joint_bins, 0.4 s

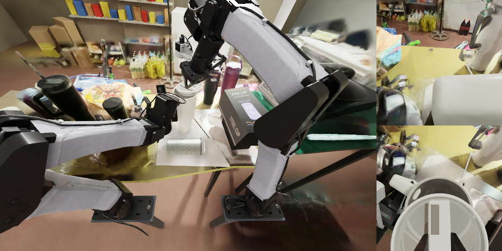R joints 31 107 127 -83 -3 -6, 353 -4 304, 35 29 -89, 61 -79 -2, 24. L joints -36 76 37 11 -38 -20, 361 104 179, 92 10 -37, 12 -99 2, 15. Camera -80 9 567, 65 -1 -76, -1 -100 1

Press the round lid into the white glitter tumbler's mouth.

128 127 127 129 128 128 0 128 128 126 128 127 129 0
